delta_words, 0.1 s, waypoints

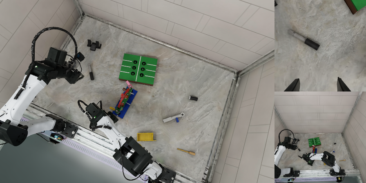R -163 987 72, 0 100 0, -70 0 -72, 59. L -309 823 319, 29 90 31, 72 0 -69, 49. Camera 1012, 0 97 26, 100 0 0

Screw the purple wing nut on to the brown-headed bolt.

R left 2 down 1 near 1 tipaway 0 close 1 L right 0 cw 1 open 1
